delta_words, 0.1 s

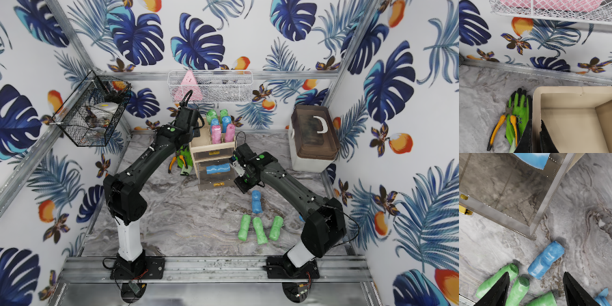R 67 727 409, -11 96 25, 78 -8 61, 59. L -190 612 636, -16 57 81, 98 1 18, 8. Camera 886, 0 78 62, 100 0 0

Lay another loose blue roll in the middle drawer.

R right 27 down 22 near 14 tipnear 3 cw 15 open 1 L right 0 close 8
